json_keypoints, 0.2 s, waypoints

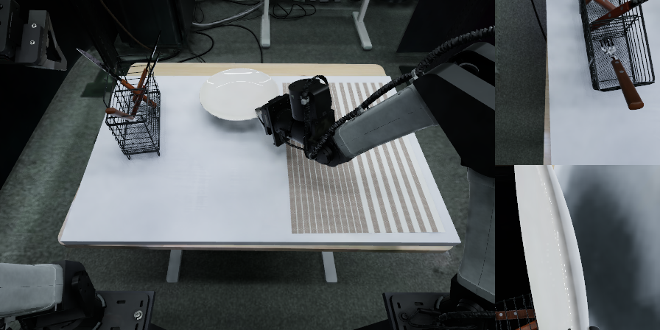R 432 10 54, 73 55 -41, -32 -25 -91, 6. L 275 349 304, 47 -1 -88, -1 -100 0, 94. Camera -67 40 550, 57 0 -82, 0 -100 0
{"right": {"points": [344.3, -56.1, 102.2, 436.1, 13.1, 65.4, 427.8, 6.6, 41.7]}, "left": {"points": [218.4, 349.8, 409.7, 274.5, 292.1, 304.0, 276.1, 406.1, 304.1]}}

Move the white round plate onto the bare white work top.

{"right": {"points": [360.2, -18.5, 110.2, 454.3, 51.7, 83.1, 449.3, 48.1, 64.1]}, "left": {"points": [218.3, 349.8, 409.8, 274.5, 292.1, 304.1, 276.0, 406.0, 304.1]}}
